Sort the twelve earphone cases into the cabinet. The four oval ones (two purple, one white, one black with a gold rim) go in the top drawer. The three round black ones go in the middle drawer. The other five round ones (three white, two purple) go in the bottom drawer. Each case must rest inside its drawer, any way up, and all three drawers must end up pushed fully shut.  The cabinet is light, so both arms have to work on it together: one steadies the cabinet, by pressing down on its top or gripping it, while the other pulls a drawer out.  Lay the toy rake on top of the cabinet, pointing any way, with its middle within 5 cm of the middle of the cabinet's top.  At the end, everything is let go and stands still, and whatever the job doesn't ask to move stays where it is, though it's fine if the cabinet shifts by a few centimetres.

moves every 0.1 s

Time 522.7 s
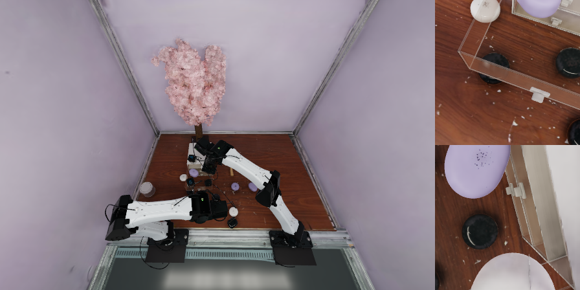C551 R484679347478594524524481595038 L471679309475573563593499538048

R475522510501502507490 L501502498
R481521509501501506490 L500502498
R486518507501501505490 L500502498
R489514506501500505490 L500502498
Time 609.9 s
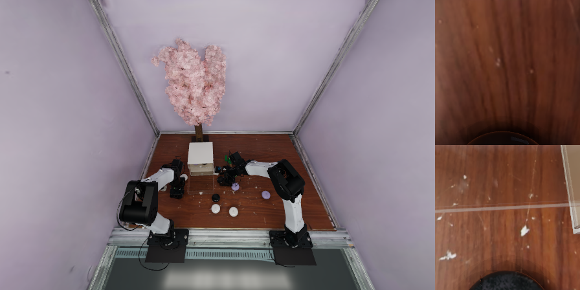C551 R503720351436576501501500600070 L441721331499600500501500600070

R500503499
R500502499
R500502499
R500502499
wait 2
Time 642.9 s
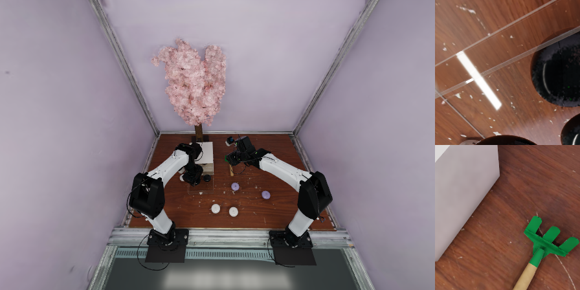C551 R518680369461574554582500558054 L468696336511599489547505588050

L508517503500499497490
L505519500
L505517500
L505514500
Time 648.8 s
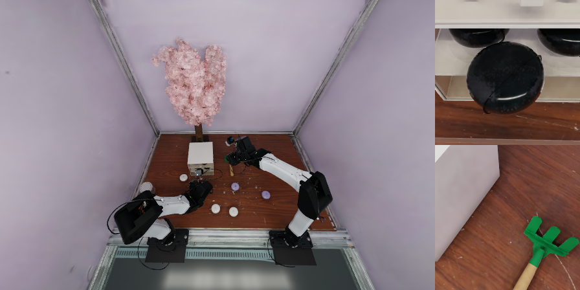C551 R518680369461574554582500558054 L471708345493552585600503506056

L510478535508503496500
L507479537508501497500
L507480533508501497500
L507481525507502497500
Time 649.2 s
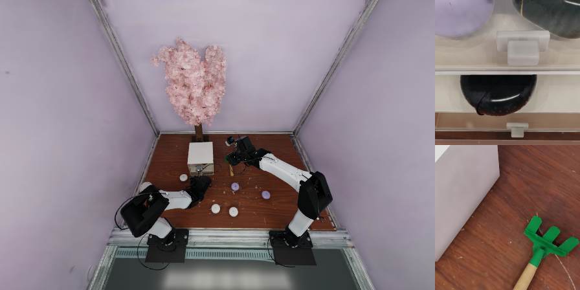C551 R518680369461574554582500558054 L472708352494552585600503506056

L506480522507501497500
L506480521507501497500
L505481523508500497500
L505481523508500497500
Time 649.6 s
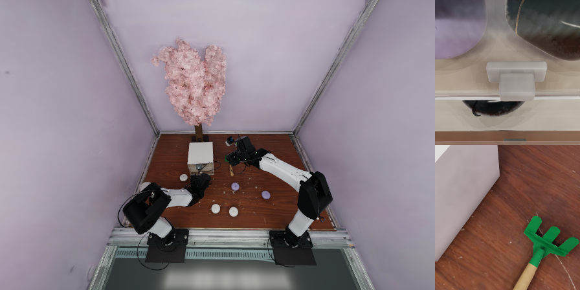C551 R518680369461574554582500558054 L472708355495552585600503505056

L504481522508500497500
L504480521508500497500
L504479520508500497500
L504479518507500497500
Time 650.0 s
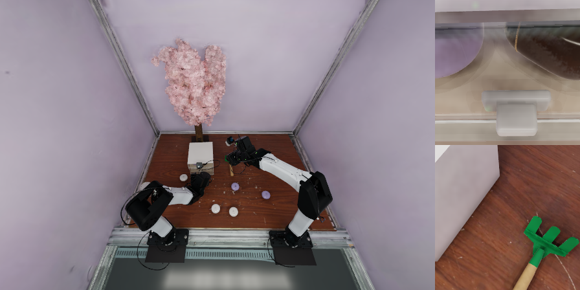C551 R518680369461574554582500558054 L472708357495552585600503504056

L504480516507500497500
L504480515507499497500
L503482513507499497500
L503482513507499497500
L503482513507499497500
L503482513507499497500
L503482513507499497500
L503482513507499497500
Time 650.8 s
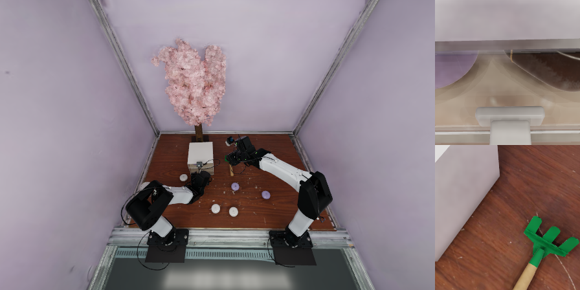C551 R518680369461574554582500558054 L472707358495551586600502504056

L503482513507499497500
L502483511507499498500
L501488508505499499500
L501489507504499499500
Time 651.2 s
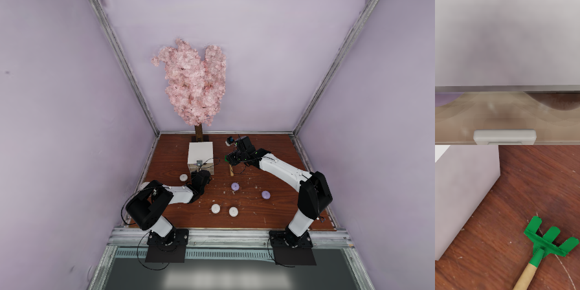C551 R518680369461574554582500558054 L473705359496549587600501504056

L501490506504499499500
L501490506504499499500
L500491505504499499500
L500491506504499499500
L501491506504499499500
L500491505504499499500
L500491505504499499500
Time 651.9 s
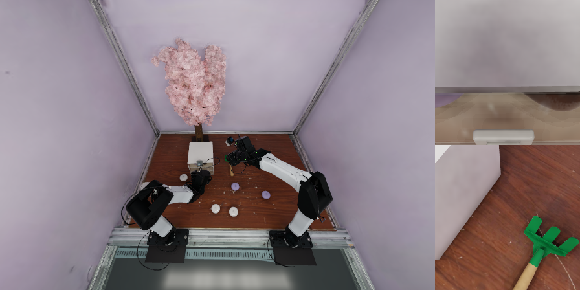C551 R518680369461574554582500558054 L473705360496549587600501504056

L500491505503499499500
L500491505503499499500
L500491505503499499500
L500491505504499499500
L500491505504499499500
R486497505 L501492500504499498493
R472495510501499500500 L501494496505499498493
R462495515 L501496492506499498486
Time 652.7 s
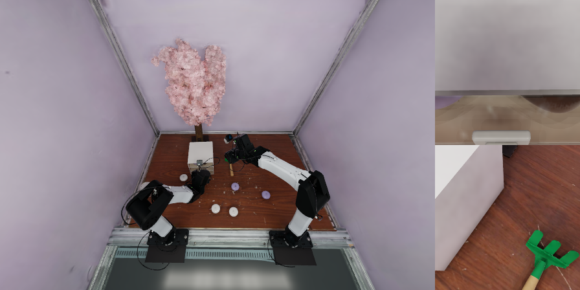C551 R514676372459572556581501558054 L473704360497547588600500504047

R458501513502496500500 L500499489507499498486
R460506512503495499500 L500504486506499499486
R463505513505494500500 L500507486505498499490
R460500516507493501500 L499511488504498500494
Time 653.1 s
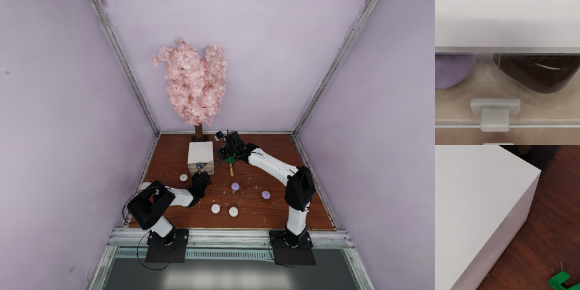C551 R501675376455569556578500563054 L474704358498542591600498503029

R457497518508493502500 L497514489503498500500
R455496518509493503500 L496515490503498500500
R454499517507493504500 L497515492503498500500
R453503516506494504500 L498515494504499500500
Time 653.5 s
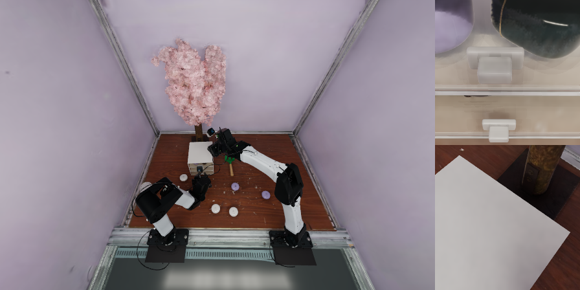C551 R489671382449562559574498567054 L474709356497539592600498504028

R453506515505494504500 L497515494504499500500
R459516511503495503500 L496514496503499501500
R467523507501496502500 L497510498503499501500
R473527505500497502500 L498507499503499501500
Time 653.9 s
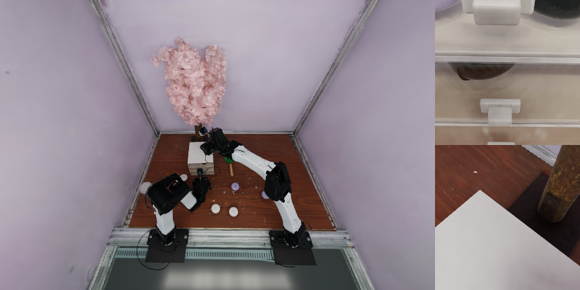C551 R478673385445559559572498569054 L474713357496537593600498505028

R477525504500498502500 L497507499
R479520503500498503500 L496506498
R482514502501498503500 L497505497
R486513502501498503500 L497504499501500502500
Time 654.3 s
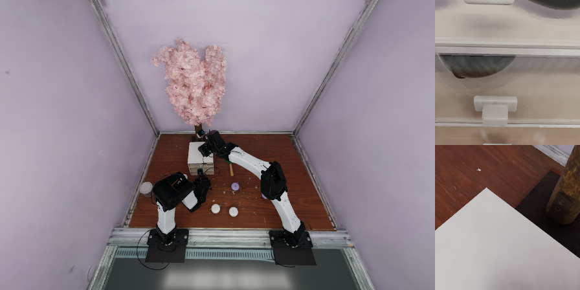C551 R475678386444558559572499570054 L475714357497535594600497504028

R488514501 L496506501
R490518500 L495507502501500503500
R491524499 L496506504
R493529498 L498505504
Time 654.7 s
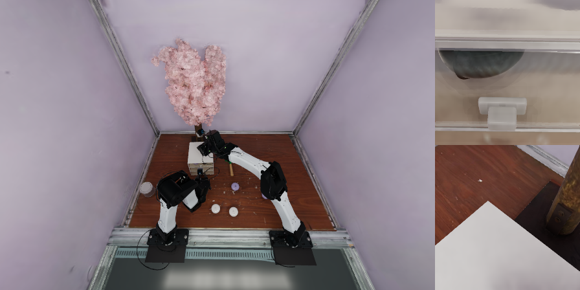C551 R474677387442555560571499570054 L474716359496534594600499505028

R493530497497499499500 L499503503
R493527497497499499500 L499503501
R493524498498499499500 L499505498
R494523497498499499500 L499505497
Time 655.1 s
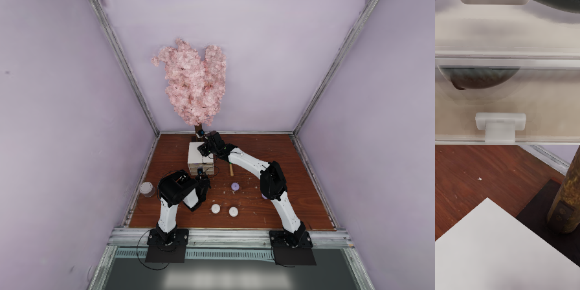C551 R474678387442555560572499570054 L474716360496533594600499505028

R494524497497499498500 L499505497
R494525497497499498500 L499505497
R494524497497499498500 L499505497
R494524497497499498500 L499505497
R494523497497499498500 L499505497
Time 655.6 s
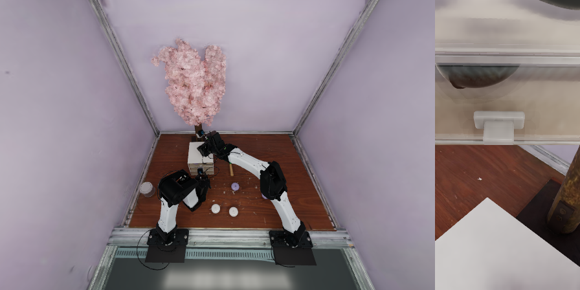C551 R474678387442555560572499570054 L474716360496533594600499505028

R494523497497499498500 L498504497
R494522496497498498500 L498503497
R494522497497498498500 L498503498
R494523497497498498500 L498503497
R494522497497499498500 L498503497
R494522497498499498500 L498502497
R494522497498499498500 L498503497
R494522497498499498500 L498503497
R495522497498499498500 L498503497
R495522497498499498500 L498503497
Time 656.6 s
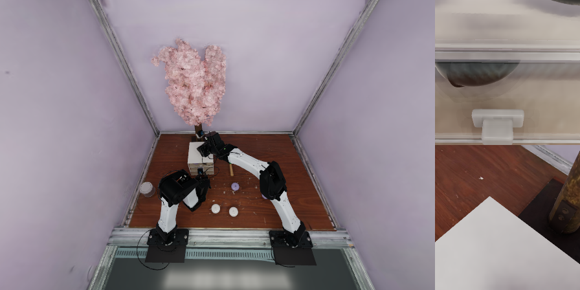C551 R473679387442555560571499570054 L474716360496533594600499504028

R496520497498499498500 L498503497
R497518498 L498503497
R497516499 L498502498
R497516499 L499501499
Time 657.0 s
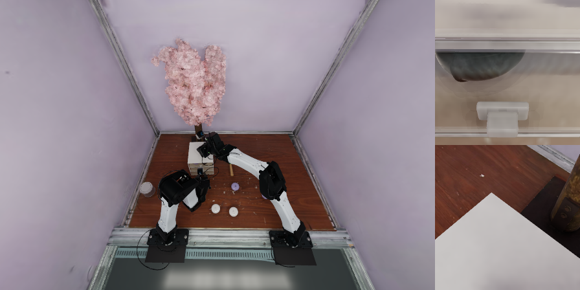C551 R473680387442556559571499570054 L473717360496534594600499504028

R497516499
R497516499
R497516499
R498514498
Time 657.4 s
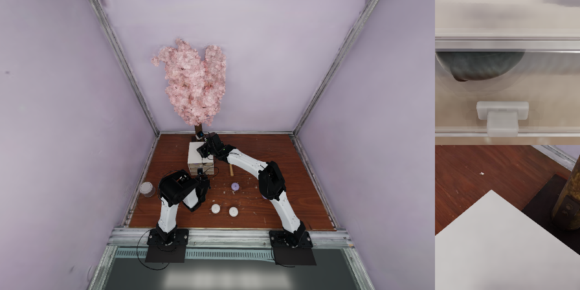C551 R473681387442556559571499570054 L473717360496534594600499504028

R498511498
R498509498
R498509499
R498509499
R498509499
R498508499
R498509499
R499508499
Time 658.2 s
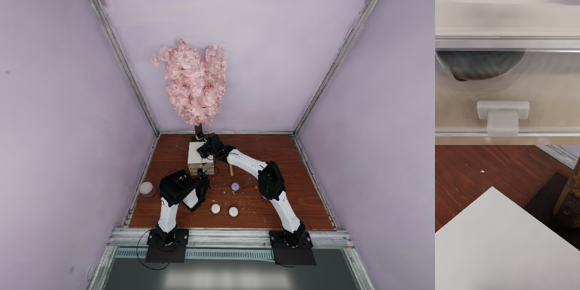C551 R472682387442557559571499570054 L473717360496534594600499504028

R499507499
R499507499
R499507499
R499507498
R499507499
R499507499
R499506499
R499506499
R499513499 L500499500501500500472
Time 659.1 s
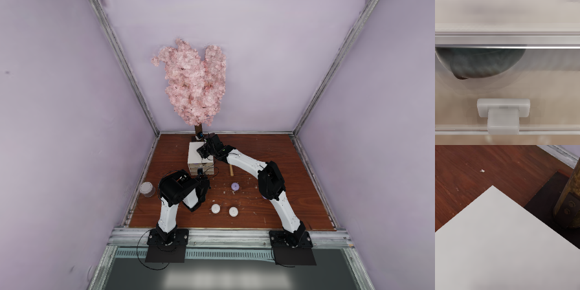C551 R472682387442557559571499570054 L473717359496534594600500504020

R499520499 L500499500501500500472
R499518500 L500499500501499500489
R499511500 L501498501501499500491
R500511499 L500498501501499500491
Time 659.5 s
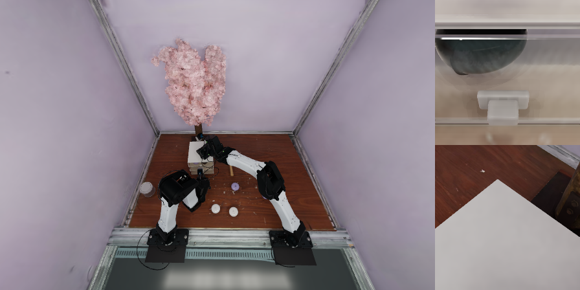C551 R472684387441555559571499570054 L473717359496534594600500504009

R501511498 L500498501501499500491
R501511498498500498500
R501511498498500498500
R501511498498500498500 L501499486
R501511498498500498500 L502500471500499500491
R501511498498500498500 L500500469
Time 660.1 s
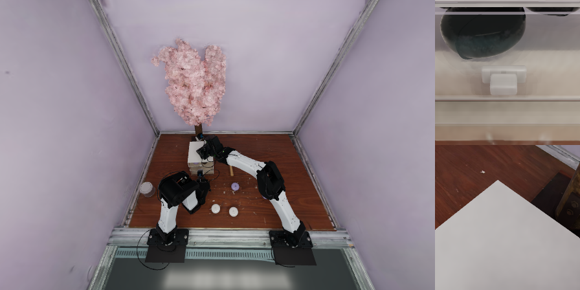C551 R472684387441555559571499570054 L473717355496534594600500504009

R501511498498500498500 L498504466495498502491
R501511498498500498500 L497507464491499503491
R501511498497500498500 L496508470491499504491
R502512497497500497500 L496511469491499504491
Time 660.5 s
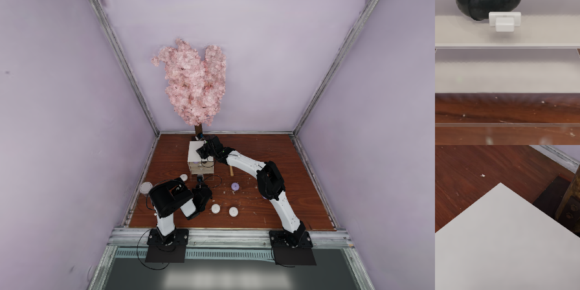C551 R471684387441554560571500570054 L474716346496538593600500504009

R503513497497499497500 L496512469491499504491
R503513497497499497500 L496511465490499503491
R503512498497500497500 L496509465491499502491
R503512497497500497500 L497509467491499502491
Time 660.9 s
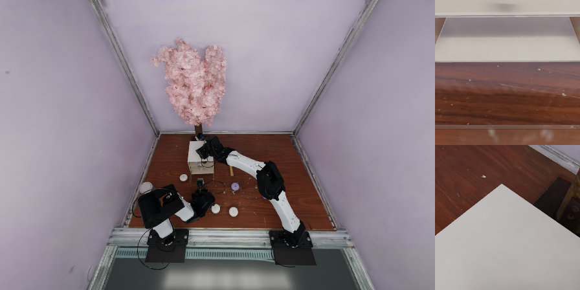C551 R471684387441553560571500570054 L474715337495542591600501505009

R504513497497500496500 L497510467491499501491
R504513497496500496500 L498510470491500501491
R504513497496500496500 L498509474492499500491
R504512497497500496500 L499508479493499500491
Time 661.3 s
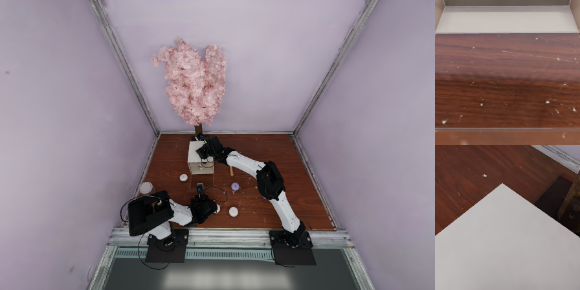C551 R471684387441554560571500571054 L474716329496547588600501504009

R504512498497500496500 L499506485494499500491
R504510499497500497500 L499504488495499500491
R504508499497500497500 L500503489496499500491
R504506499497500497500 L501503488497499500491
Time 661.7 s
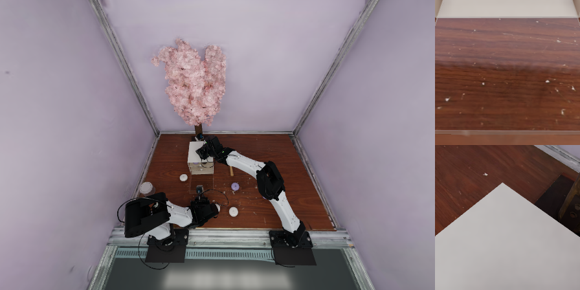C551 R471684387440554559571500571054 L474717326496550587600501504009

R505504499497500497500 L501502488497499500491
R505502499497500497500 L501501488497499499491
R505502499497500497500 L501501490497499499491
R505502499497500497500 L501501493
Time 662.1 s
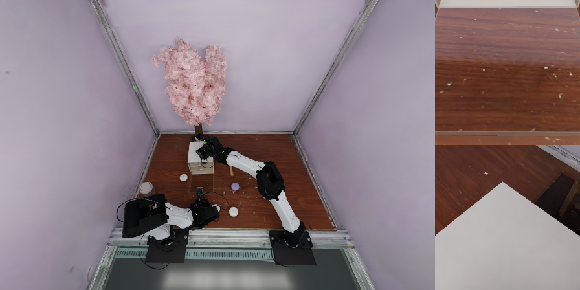C551 R471684387441554559571500571054 L474717323496551586600501505009

R505502499498500497500 L501501496
R505502500498500497500 L501500497
R504502500498500497500 L501500498
R504502500498500498500 L501501498
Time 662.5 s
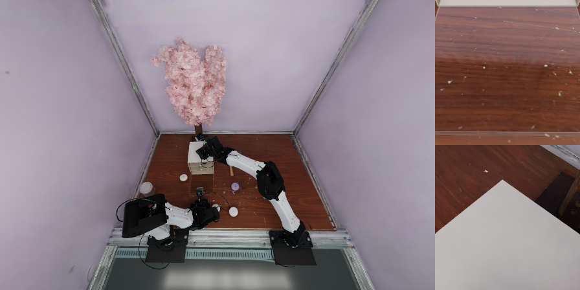C551 R471684386441555559571500571054 L475717323496552586600501505009

R504502500 L501501498
R503502501 L501501498
R503502501 L501501498
R503502501 L501500498
R503502501 L501501498
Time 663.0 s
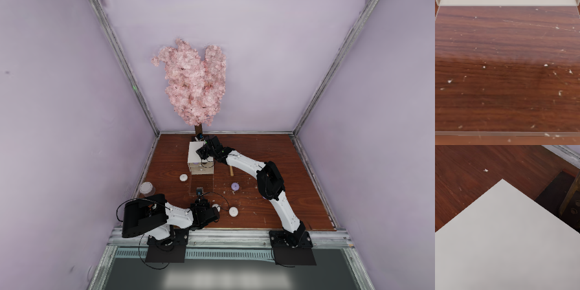C551 R471684386441556559571500571054 L475717323496552585600501505009

R503502501 L501501498
R503502501
R502502500
R502502500
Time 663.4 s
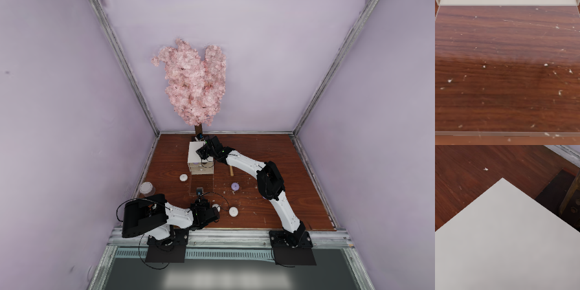C551 R471684386441556558571500571054 L475717323495552585600501505009

R502502500
R502502500
R502502500
R502502500
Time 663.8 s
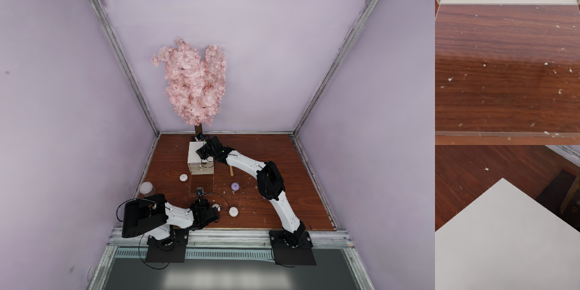C551 R471684386441556558570500571054 L475717323495552585600500505009

R502501500
R502502500
R501502500
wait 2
R509489497 L500500500500500500540
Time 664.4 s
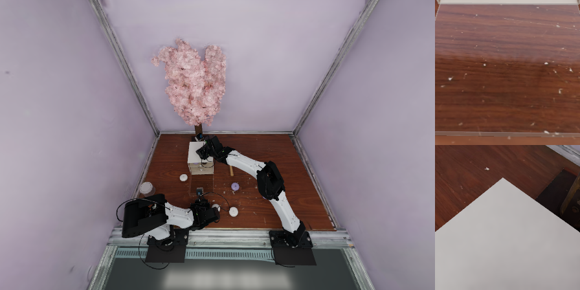C551 R471684386441556558570500571054 L475717322495553585600500506014

R517477494499500498500 L500500500500500500540
R521470493 L500500500500501501536
R533468489498499495500 L497497498499501504509
R541464488499498494500 L494494494498502506500
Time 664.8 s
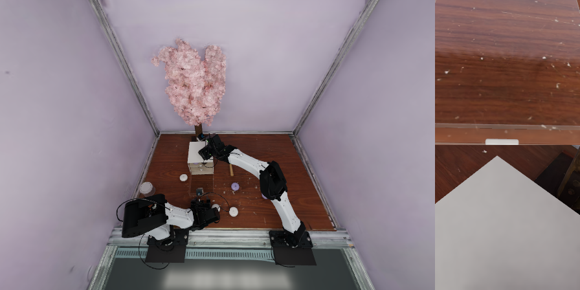C551 R477684384445563554570500572054 L475718321496554584600499505055

R547461486500497494500 L492492492497502508500
R548459486501495493500 L495488492496502507500
R546460486501494493500 L497488493495501507500
R545462485501493492500 L499487494495501507500
